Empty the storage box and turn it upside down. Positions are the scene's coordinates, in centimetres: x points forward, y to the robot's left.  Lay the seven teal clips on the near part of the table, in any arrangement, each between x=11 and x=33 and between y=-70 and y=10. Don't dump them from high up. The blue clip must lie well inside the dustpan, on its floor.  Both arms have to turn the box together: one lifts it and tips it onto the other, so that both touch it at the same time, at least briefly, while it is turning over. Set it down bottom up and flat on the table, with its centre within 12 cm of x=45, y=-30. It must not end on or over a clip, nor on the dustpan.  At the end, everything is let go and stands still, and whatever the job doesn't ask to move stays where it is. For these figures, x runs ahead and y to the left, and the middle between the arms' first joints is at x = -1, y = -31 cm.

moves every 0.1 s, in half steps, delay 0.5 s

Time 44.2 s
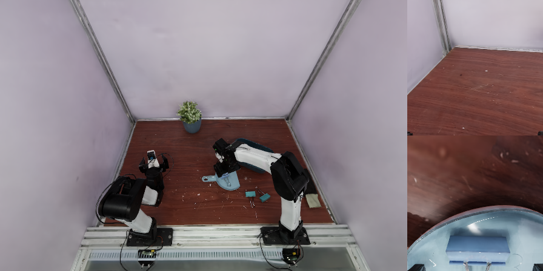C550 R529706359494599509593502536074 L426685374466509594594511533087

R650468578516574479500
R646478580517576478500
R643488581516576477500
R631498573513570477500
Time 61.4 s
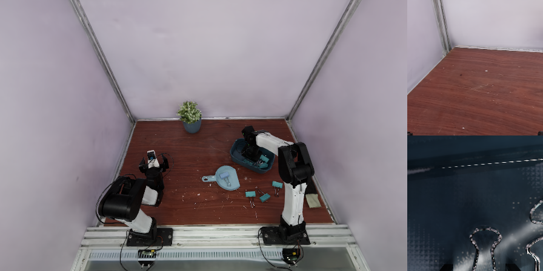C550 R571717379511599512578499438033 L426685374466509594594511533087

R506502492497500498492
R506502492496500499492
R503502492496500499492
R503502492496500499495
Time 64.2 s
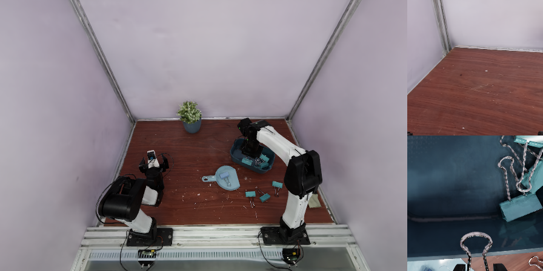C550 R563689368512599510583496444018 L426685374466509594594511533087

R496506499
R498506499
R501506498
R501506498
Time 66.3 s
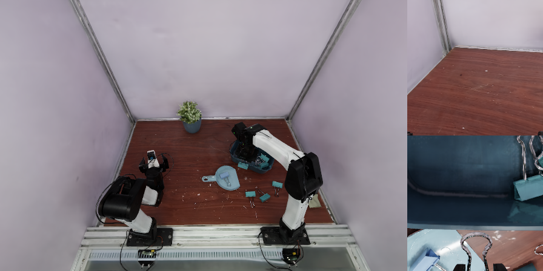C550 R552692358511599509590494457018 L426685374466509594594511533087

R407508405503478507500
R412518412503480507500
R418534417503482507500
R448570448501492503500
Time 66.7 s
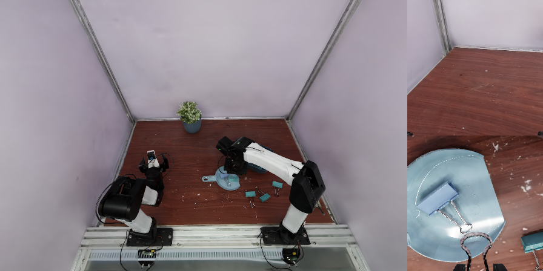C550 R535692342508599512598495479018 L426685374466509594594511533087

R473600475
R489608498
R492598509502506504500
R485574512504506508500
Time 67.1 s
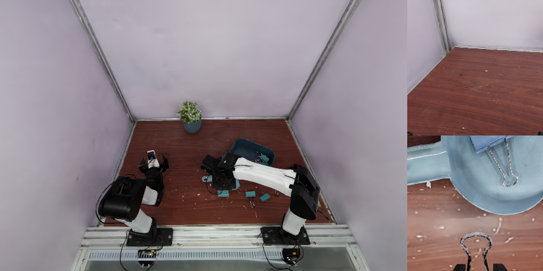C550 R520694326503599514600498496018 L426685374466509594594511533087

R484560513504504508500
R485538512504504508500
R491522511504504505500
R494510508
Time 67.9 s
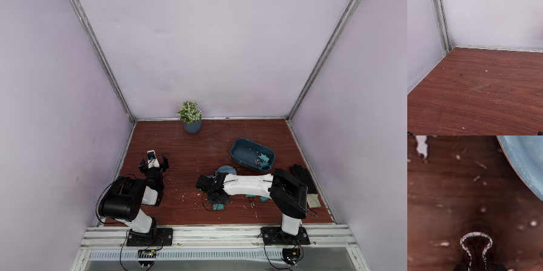C550 R517716322503599514600498499018 L426685374466509594594511533087

R506506502
R506504502
R505502503
R503500502
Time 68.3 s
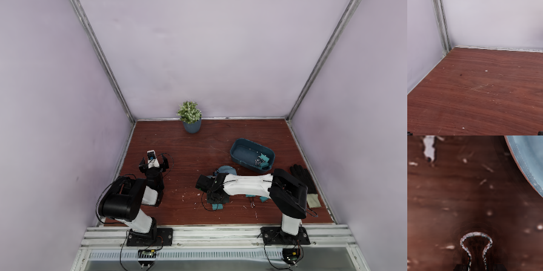C550 R516716322501599514600499498018 L426685374466509594594511533087

hold
hold
hold
R499500502500500500540
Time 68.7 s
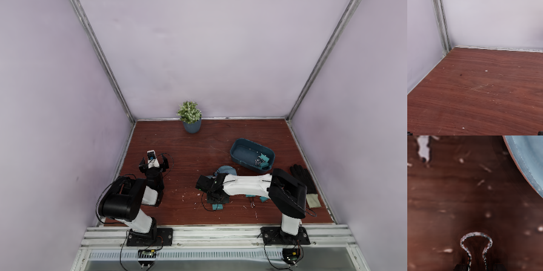C550 R517717322502599514600498497018 L426685374466509594594511533087

R499500502500500500540
R500500500500500500529
R499500502500500500506
hold
hold
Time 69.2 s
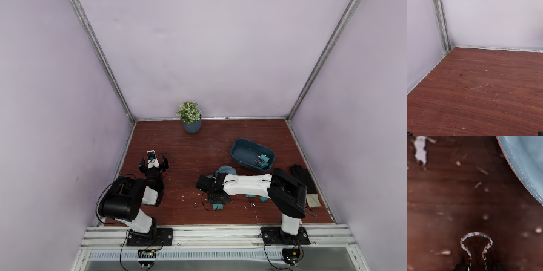C550 R517717322502599514600498497033 L426685374466509594594511533087

hold
hold
hold
hold
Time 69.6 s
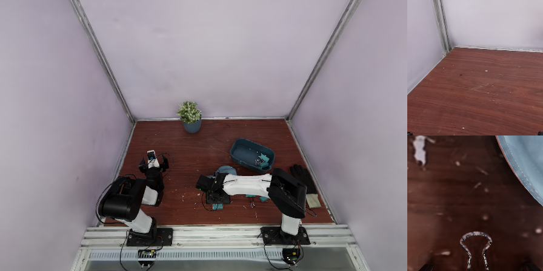C550 R517717322503599514600498497061 L426685374466509594594511533087

R497468501
R497438501
R511404509502504501500
R525382517503508499500
R569390544505518496500
R604410564509528494500
R633436579509534489500
R640450582509534487500
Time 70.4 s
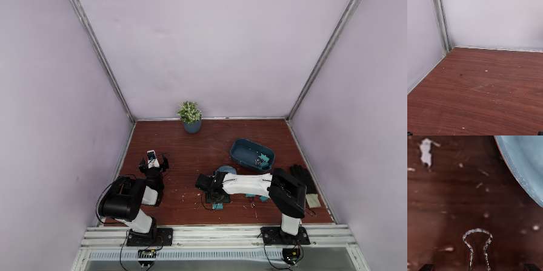C550 R516713323503599514600498497061 L426685374466509594594511533087

R638456578510530485500
R634458577510528485500
R629462577512528486500
R627464580512528489500
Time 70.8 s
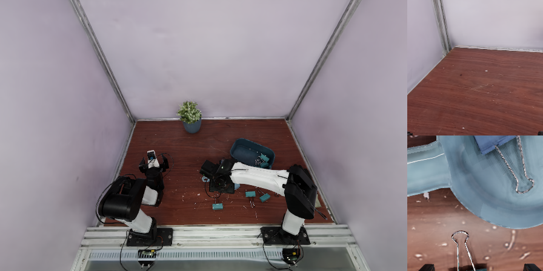C550 R527699334505598517598498480061 L426685374466509594594511533087

R621470585514528490500
R616474589516528491500
R611486593517526489500
R610500595515526488500
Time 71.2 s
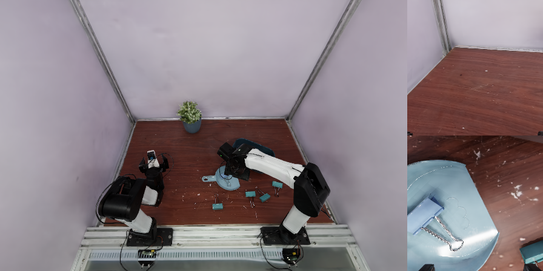C550 R548696348516597518591492459061 L426685374466509594594511533087

R597506589514524490500
R584502583513520492500
R549494557512510493500
R517488536509500497500
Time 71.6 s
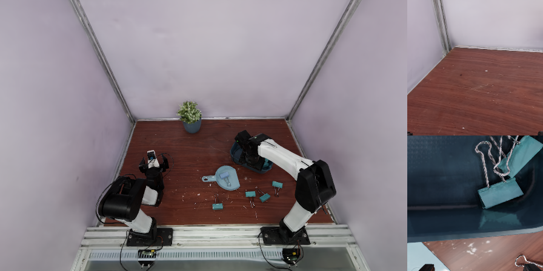C550 R569693361525595519580491441061 L426685374466509594594511533087

R502488516507496497500
R493488510506494499500
R493488510506496499500
R494488508504496501500
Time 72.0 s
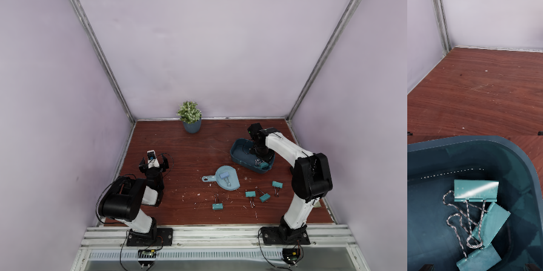C550 R585696372532593518569490429061 L426685374466509594594511533087

R493490507
R494490506
R495492504
R496494502
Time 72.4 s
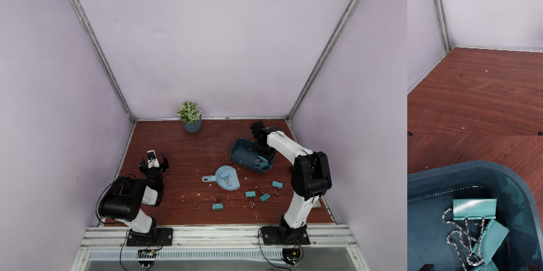C550 R586696373533592519569490429061 L426685374466509594594511533087

R500494500
R500494500
R500496500
R500496500
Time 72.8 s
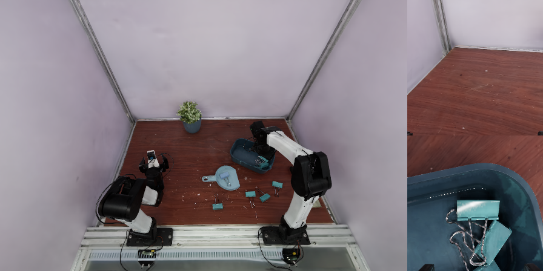C550 R585695374532592521570491430061 L426685374466509594594511533087

R500496500
R500496500
R500496500
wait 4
R515522510500502500500
R529550522497506501500
R539578531497508501500
R548608532493508500500
R537620520490504501500
R521614509490502501500
R508588503492500502500
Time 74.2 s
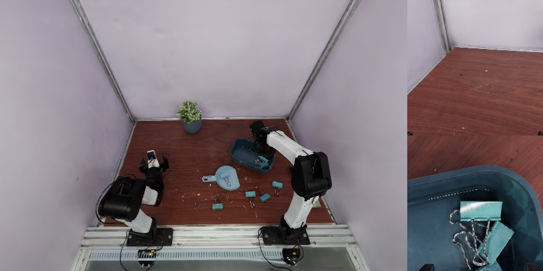C550 R585695376532592523570493429061 L426685374466509594594511533087

R501568503493498503500
R499554497493498503500
R501550491492500502500
R502548487489500502500
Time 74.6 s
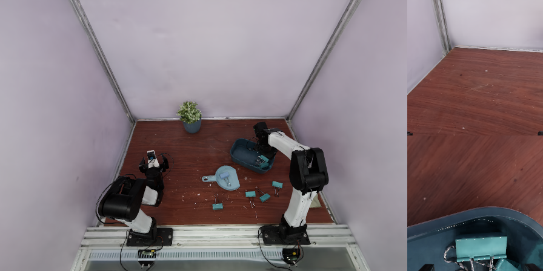C550 R592706379534592521567492426061 L426685374466509594594511533087

R503548485489500502500
R502548482487500501500
R502548482487500501500
R502542482487500501500
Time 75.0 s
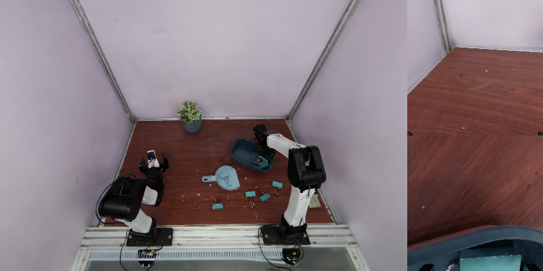C550 R592709382533591523568494427061 L426685374466509594594511533087

R502524489493500503500
R501518491
R501518491
R501504491
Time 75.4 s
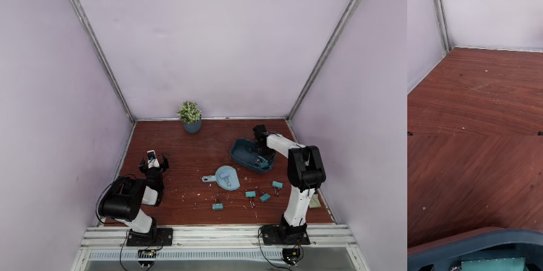C550 R592712381533592521568493427061 L426685374466509594594511533087

R502490494
R503492492
R504492491
R504492491
R503492492
R503492492
R503492492
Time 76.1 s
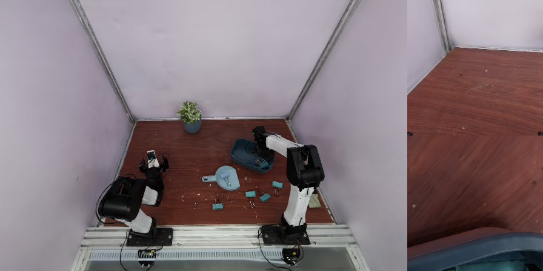C550 R592712381533592521568492427061 L426685374466509594594511533087

R503492492
R503492492
R503492492
R503492492
R501478488
R500464486
R499456483
R497446483
R497444493
R497442505510502499500
R497442512512502501500
R496444514513502499500
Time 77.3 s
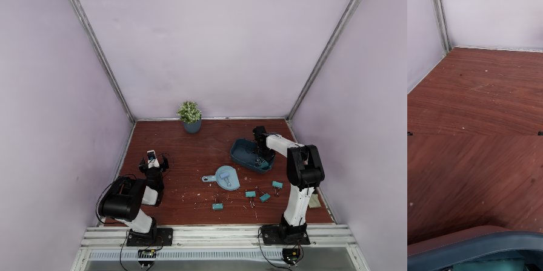C550 R592713379532593517568490427061 L426685374466509594594511533087

R496446514513502499500
R497448512513502499500
R499454512513502499500
R501468510510502499500
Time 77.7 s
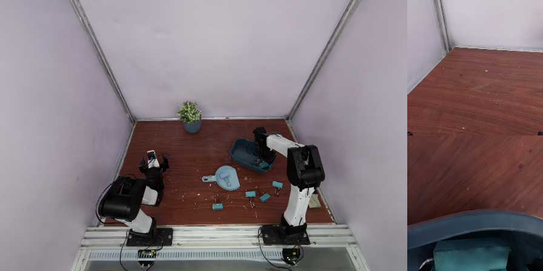C550 R592713376532594514568487428061 L426685374466509594594511533087

R502488504
hold
R501506498
R501506498
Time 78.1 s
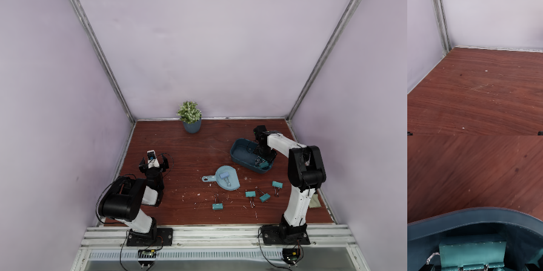C550 R592707378532593517568490427061 L426685374466509594594511533087

R501506498
R500506500
R498506499
R498506499
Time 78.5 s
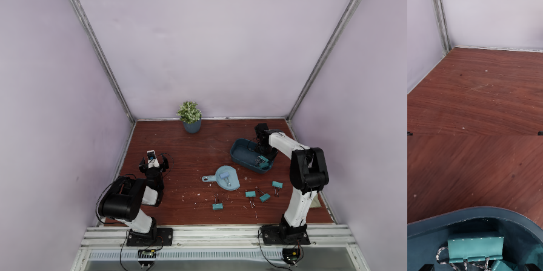C550 R592705378532593519567492426061 L426685374466509594594511533087

R498506499
R498506499
R498506499
R500506500
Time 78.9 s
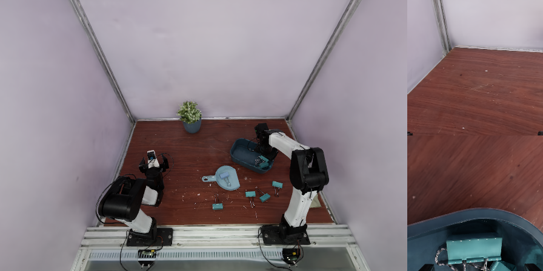C550 R592705378533593519567491426061 L426685374466509594594511533087

R500506500
R500506500
R500506500
R500506500
R500506500
R500504500
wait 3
R502516501
R503530502
R503538502
R503540502
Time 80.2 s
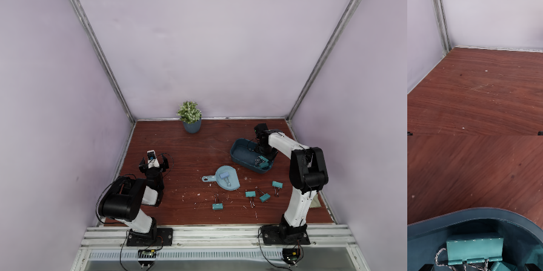C550 R592706378533593519567491427061 L426685374466509594594511533087

R504530505
R503522507
R504518505
R503518502
R503514499
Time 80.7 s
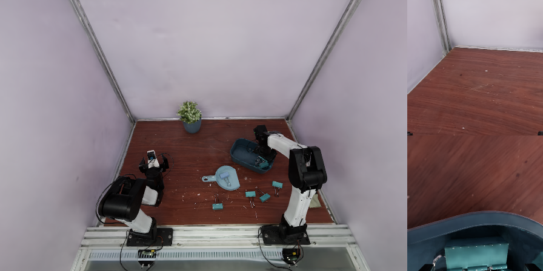C550 R592711378533593518567490427061 L426685374466509594594511533087

R503510499
R503506499
R504504498
R504504498
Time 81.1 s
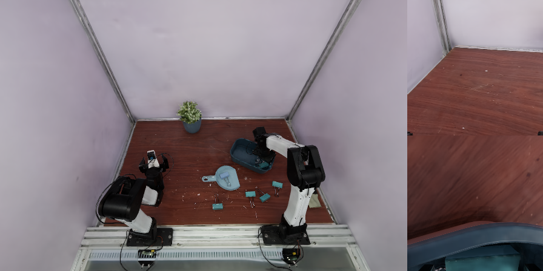C550 R592714379533593519567491426061 L426685374466509594594511533087

R505504496
R504502498
hold
hold
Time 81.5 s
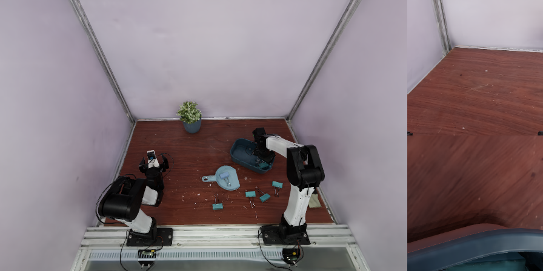C550 R592714379533593519567492426061 L426685374466509594594511533087

hold
R499502497497498501495
R499500497497498501495
R499502497497500501492
R499502497497500501492
R499502497497500501492
R500500500500500500492
R500498500500500500492
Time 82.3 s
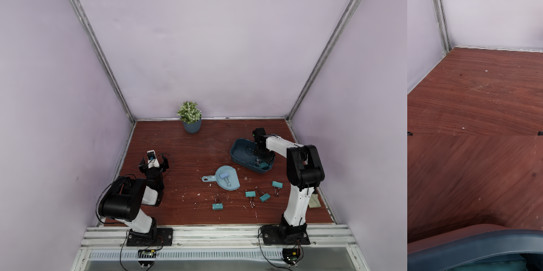C550 R592715379533593519568492427057 L426685374466509594594511533087

R500498500500500500495
R500500500500500500495
R500500500500500500506
hold
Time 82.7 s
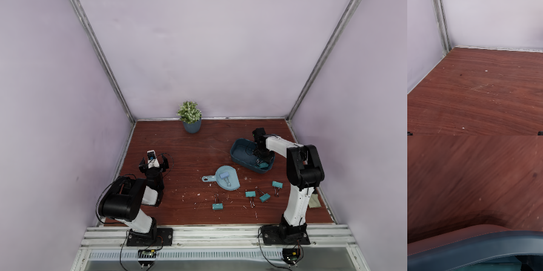C550 R592715379533593519568491427050 L426685374466509594594511533087

R494478494
R489458491
R478424478
R470390473
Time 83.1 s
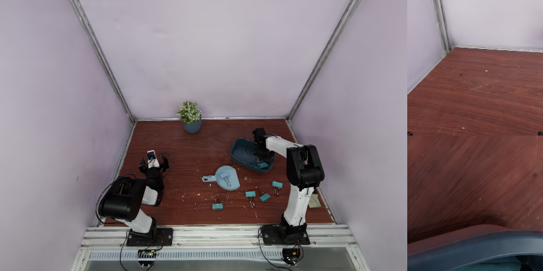C550 R592715379533593519568491427050 L426685374466509594594511533087

R456364458512496501500
R450352445522492500500
R457370431523488498500
R468398426522486496500
R487442443513492494500
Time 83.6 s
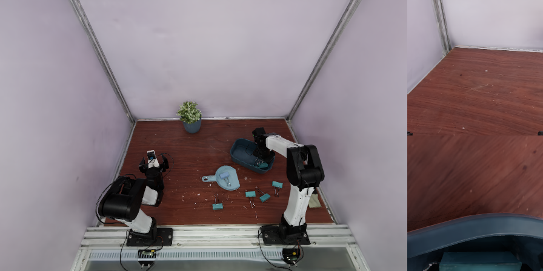C550 R591711376533593514568486428050 L426685374466509594594511533087

R500470471508498496500
R506482494508502496500
R506486499508504498500
R504486501508504498500
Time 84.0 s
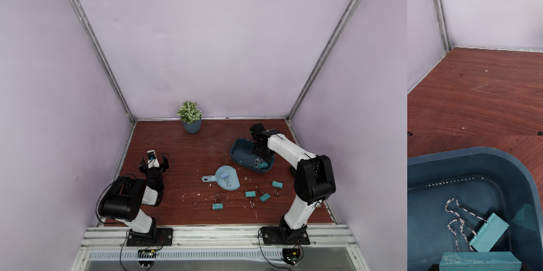C550 R582692367530592525575493434050 L426685374466509594594511533087

R504486501508504498500
R504486501508504498500
R502484501510502499500
R498486503509502501500
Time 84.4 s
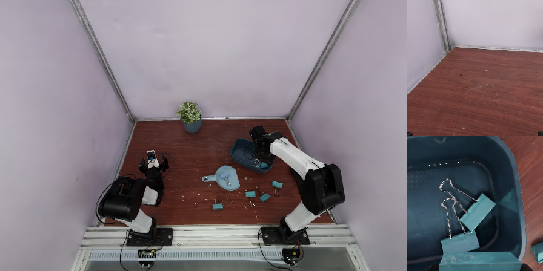C550 R581690364531592526576492435050 L426685374466509594594511533087

R497490505506500502500
R496498507
R497500505
R498500503
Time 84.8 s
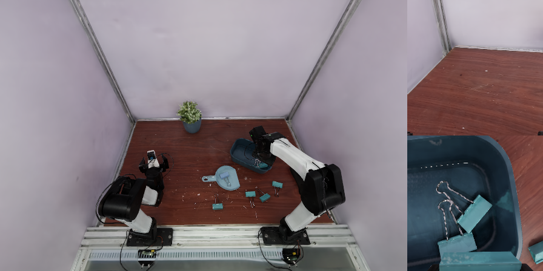C550 R582689363533591526575492434050 L426685374466509594594511533087

hold
hold
R481500478506492499500
R465500452511484498500
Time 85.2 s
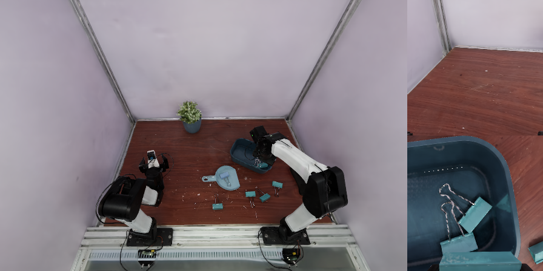C550 R582688363532590529575494434050 L426685374466509594594511533087

R448506422515474496500
R442506411521472494500
R461530440519484496500
R479556467514494497500
R498586496508504498500
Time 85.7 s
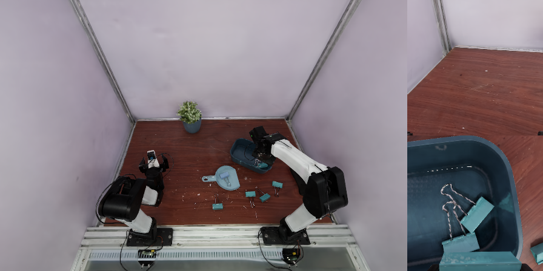C550 R580689361532590531577495437050 L426685374466509594594511533087

R503600507506506499500
R498598513506504502500
R494592516506502502500
R493572517508502503500
